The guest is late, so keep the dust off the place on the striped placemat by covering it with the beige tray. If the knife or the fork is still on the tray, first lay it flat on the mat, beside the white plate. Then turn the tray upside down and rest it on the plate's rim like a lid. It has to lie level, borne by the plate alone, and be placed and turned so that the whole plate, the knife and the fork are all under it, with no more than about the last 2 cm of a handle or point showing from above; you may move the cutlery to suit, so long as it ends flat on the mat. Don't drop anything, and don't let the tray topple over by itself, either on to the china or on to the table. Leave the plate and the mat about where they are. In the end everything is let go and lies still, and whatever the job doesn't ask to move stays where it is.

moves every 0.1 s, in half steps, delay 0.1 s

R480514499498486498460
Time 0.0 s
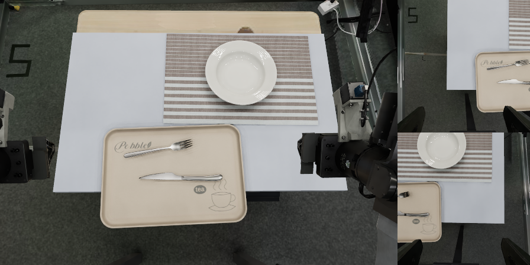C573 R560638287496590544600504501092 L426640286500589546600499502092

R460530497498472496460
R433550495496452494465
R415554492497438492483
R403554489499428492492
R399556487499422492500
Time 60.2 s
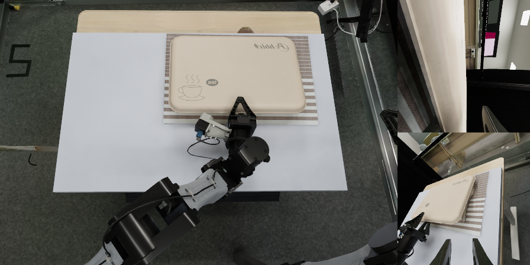C573 R610664313447538576577559524026 L532693333504519598506402518042

L529468490499508490500
L529468492501508488500
L530468494501508488500
L530468494499508490500
L530472494499508490500
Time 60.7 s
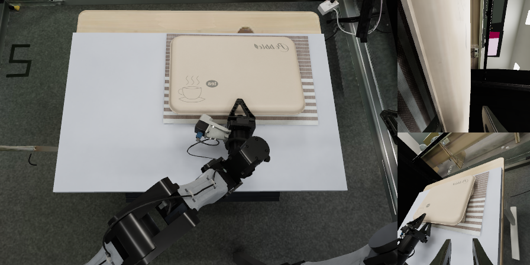C573 R610664313447538576577559524026 L532695332505522597506403522042

L530472496499506488500
L530470498501506488500
L530470500501506488500
L530474500499506490500
L530474502499506490500
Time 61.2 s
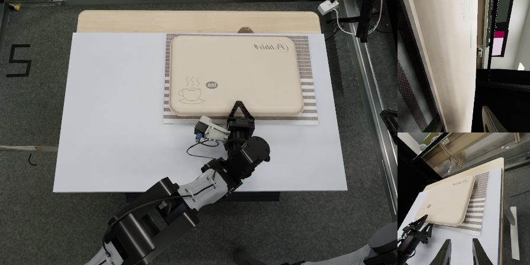C573 R610664313447538576577559524026 L532698331505526596506404526042

L530472504499506488500
L533474506501506488500
L531474506501504488500
L531478506499504490500
L529484508499504490500
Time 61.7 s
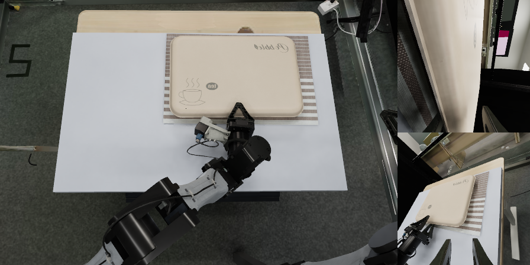C573 R610664313447538576577559524026 L532700331505530595506405530042

L529484506499504490500
L529488506499504490500
L529492506497504490500
L529492506499504490500
L527494506499504492500
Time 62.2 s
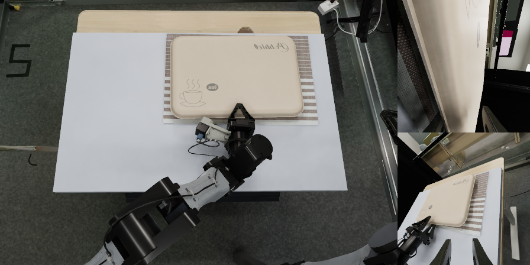C573 R610664313447538576577559524026 L533702331506533594505406533042

L527498506499504492500
L527500506497506492500
L524504504498506494500
L522510504498506494500
L520510505500504496500
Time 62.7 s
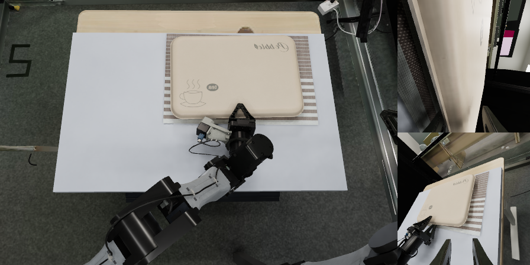C573 R610664313447538576577559524026 L534703331507534594504406533042

L520510505500504496500
L521508506500504494500
L523502506502504494500
L523504506501504492500
L521510506502504494500
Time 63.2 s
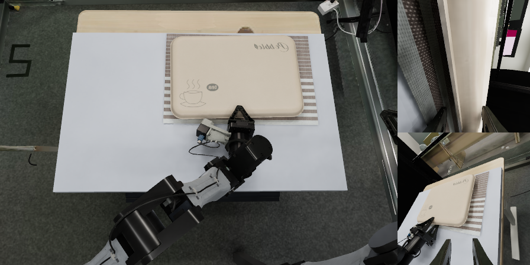C573 R610664313447538576577559524026 L534706331506535594505406534042

L520512505500504494500
L518518505
L516522503
L516526503
L516532501
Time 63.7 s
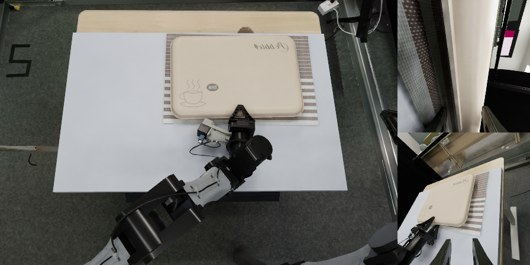C573 R610664313447538576577559524026 L535706332507533594502406533042

L514538501
L500500500500500500500
L500500500
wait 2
L501496484
L502490470
L500478446
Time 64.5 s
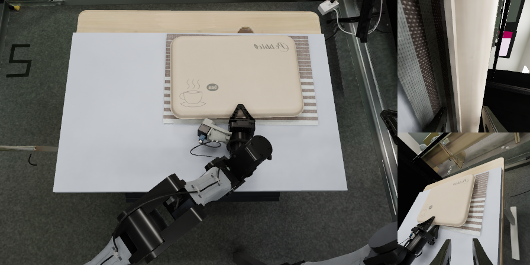C573 R610664313447538576577559524026 L534706332506532595501405532042

L499468428
L506446413
L511424411504502494500
L510396417505500490500
L508376421507498487500
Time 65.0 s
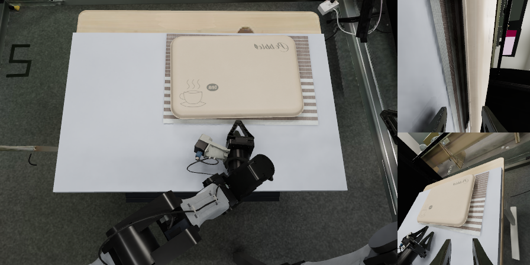C573 R610664313447538576577559524026 L532703318506535593506407535042

L506400449507498487500
L506434473507498487500
L501472488504498494500
L501486490
L503484490
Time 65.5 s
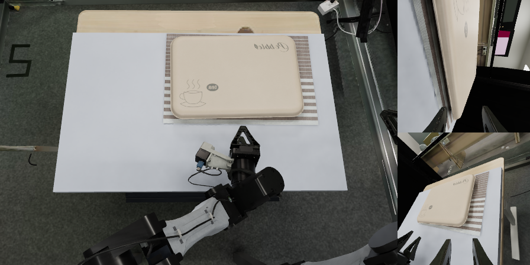C573 R610664313447538576577559524026 L533690311506533594502406533042

L505484492
L505484492
L505482492
L505482492
L505484492
L505484492
L505484492
L505484492
L505484492
L505484492
L505484492
L504486494
L502488496
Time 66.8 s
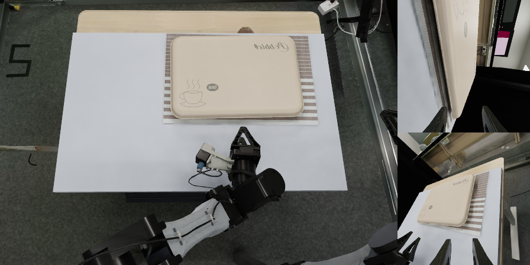C573 R610664313447538576577559524026 L533690310506533594502405533042

L502490498
L502490498
L502490498
L502490498
L502490498
L502490498
L502490498
L502494498
L502498498
hold
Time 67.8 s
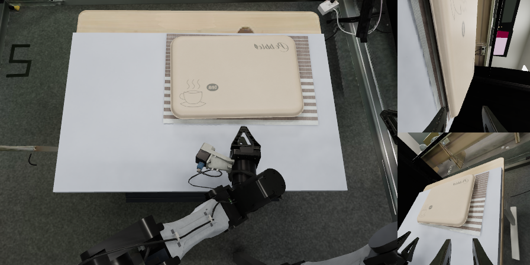C573 R610664313447538576577559524026 L533688310506532594501405532042

hold
hold
hold
hold
hold
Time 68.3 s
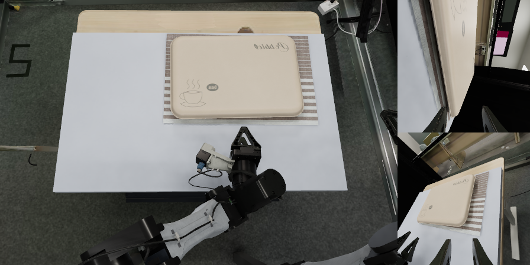C573 R610664313447538576577559524026 L533688310507532594501405532042

hold
hold
hold
hold
hold
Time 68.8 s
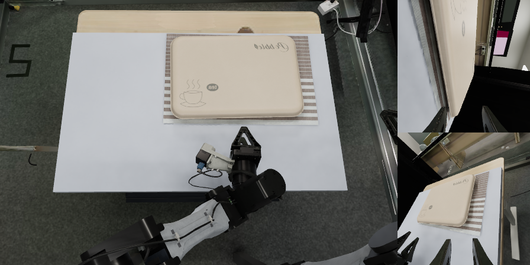C573 R610664313447538576577559524026 L533688310507532594501405532042

hold
hold
hold
hold
hold
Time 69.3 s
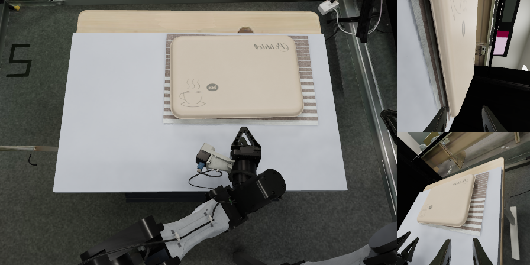C573 R610664313447538576577559524026 L533688310507532594501405532042

done
